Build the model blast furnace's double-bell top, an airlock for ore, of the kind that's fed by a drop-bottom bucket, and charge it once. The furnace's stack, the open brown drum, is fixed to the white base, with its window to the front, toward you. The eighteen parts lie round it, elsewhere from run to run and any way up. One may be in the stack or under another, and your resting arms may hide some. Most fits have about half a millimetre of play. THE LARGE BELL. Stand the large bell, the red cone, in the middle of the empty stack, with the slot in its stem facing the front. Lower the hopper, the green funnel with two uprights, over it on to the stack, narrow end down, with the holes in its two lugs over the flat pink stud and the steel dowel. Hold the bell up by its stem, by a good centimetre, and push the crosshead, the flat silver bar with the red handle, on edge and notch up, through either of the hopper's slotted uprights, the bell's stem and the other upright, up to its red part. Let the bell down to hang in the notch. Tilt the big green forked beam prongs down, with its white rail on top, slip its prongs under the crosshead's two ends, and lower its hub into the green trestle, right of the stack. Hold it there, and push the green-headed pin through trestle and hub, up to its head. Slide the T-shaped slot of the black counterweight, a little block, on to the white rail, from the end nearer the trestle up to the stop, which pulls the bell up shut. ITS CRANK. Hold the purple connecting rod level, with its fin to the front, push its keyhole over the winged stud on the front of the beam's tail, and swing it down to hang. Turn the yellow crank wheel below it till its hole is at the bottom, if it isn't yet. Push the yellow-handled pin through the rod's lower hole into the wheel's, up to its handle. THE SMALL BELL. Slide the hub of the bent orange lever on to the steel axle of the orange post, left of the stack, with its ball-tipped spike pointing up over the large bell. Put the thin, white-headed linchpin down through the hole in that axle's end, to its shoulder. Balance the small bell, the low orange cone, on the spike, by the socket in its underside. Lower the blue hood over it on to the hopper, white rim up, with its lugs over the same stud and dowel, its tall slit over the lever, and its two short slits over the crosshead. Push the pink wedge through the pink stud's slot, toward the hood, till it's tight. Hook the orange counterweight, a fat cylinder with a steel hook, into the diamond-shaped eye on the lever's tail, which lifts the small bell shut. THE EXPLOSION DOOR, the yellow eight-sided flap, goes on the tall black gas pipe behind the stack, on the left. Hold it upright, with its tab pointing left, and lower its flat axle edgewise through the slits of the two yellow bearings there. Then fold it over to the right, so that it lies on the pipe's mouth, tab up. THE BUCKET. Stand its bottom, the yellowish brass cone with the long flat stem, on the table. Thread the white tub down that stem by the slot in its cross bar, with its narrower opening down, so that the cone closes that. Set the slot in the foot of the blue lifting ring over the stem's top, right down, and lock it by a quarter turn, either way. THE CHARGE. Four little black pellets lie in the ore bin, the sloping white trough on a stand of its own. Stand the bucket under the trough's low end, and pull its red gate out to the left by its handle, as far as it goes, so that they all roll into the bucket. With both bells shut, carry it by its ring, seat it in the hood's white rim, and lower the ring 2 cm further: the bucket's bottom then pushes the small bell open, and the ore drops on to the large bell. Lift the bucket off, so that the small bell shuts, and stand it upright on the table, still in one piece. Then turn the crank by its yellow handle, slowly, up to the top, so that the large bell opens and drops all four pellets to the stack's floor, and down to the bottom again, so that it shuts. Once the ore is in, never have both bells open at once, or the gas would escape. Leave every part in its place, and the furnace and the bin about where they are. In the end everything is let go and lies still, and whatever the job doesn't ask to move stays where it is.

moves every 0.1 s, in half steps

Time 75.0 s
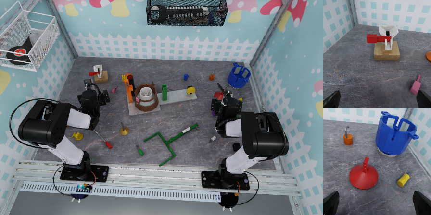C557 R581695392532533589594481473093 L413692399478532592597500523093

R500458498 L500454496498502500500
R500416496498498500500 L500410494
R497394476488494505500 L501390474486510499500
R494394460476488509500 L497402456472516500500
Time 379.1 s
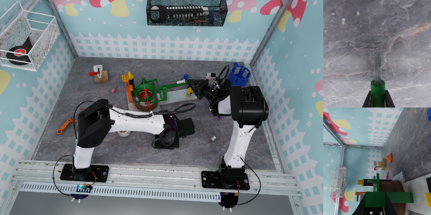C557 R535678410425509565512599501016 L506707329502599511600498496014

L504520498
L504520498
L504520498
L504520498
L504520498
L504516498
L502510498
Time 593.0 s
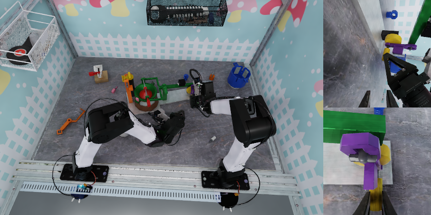C557 R541706399486570570598500520015 L528702371543532584515405528020

R494502502
R490502503
R488502503
R488502503
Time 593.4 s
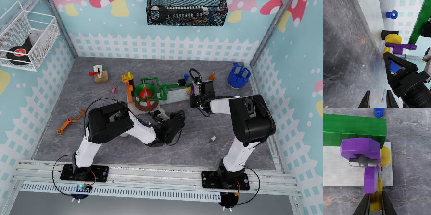C557 R541706400486570570598500520015 L528702371543532584515405528020

R486502503
R486502503
R486502505
R486502507
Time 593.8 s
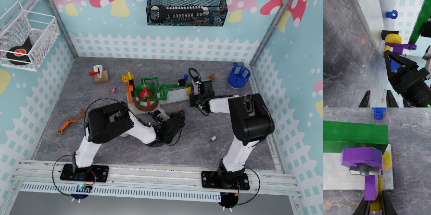C557 R541706402487569571598499520015 L528702371543532584515405528020

R486502507
R488502503
R488502499
R488502499
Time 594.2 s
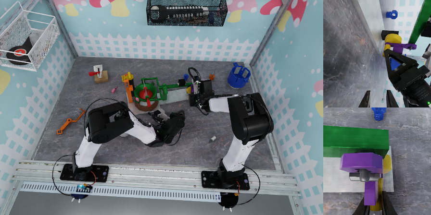C557 R541706402487570570598499520015 L528702371543532584515405528020

R488502499
R488502499
R488502499
R490502499
R494500500
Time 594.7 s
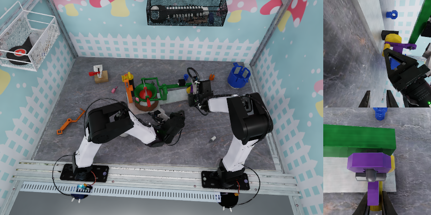C557 R540706402487570570598499519015 L528702371543532584515405528020

hold
hold
hold
R498500502500500500528
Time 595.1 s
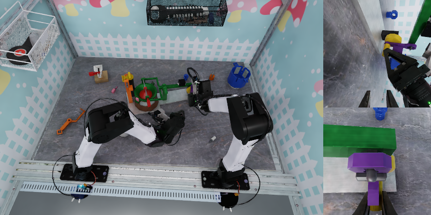C557 R539706402487570570598499519021 L528702371543532584515405528020

R498500502500500500528
R500500500500500500516
hold
R504500498
R504502498
R504502496
R504500498
R504500498
R504500498
R504500498
R502500498
R504502498
R504500498
R502500496
R502502498
R502500498
R502500498
R502502498
R505488488 L500470500
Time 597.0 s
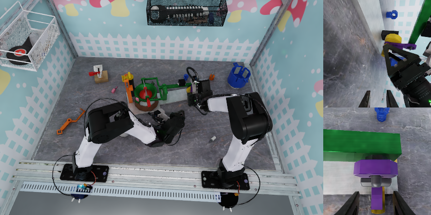C557 R539706403487570571598499519042 L528702371543532584515405528020

R507476478 L500440500
R508464467 L500412500
R508464469 L502408500
R514466461 L500402500
